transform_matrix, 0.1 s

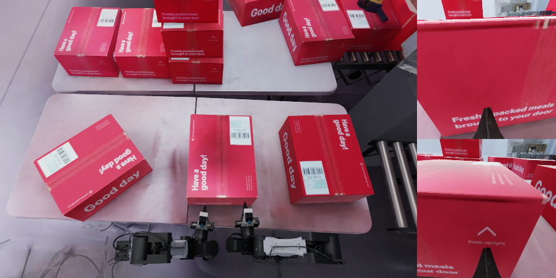R 177 -172 124, 99 1 -12, 1 -100 3, 0. L 169 7 99, 98 -15 -11, -15 -99 -3, 0. Camera -17 0 1248, 42 -1 -91, -1 -100 1
right matrix: 0.121 0.011 0.993 0.177 0.031 -0.999 0.008 -0.172 0.992 0.030 -0.121 0.124; gripper: 0.000
left matrix: 0.106 -0.150 0.983 0.169 -0.043 -0.988 -0.146 0.007 0.993 -0.027 -0.112 0.099; gripper: 0.000

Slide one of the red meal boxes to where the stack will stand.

right matrix: 0.120 0.000 0.993 0.178 0.009 -1.000 -0.001 -0.175 0.993 0.009 -0.120 0.106
left matrix: 0.108 -0.107 0.988 0.182 -0.031 -0.994 -0.105 0.004 0.994 -0.019 -0.111 0.102
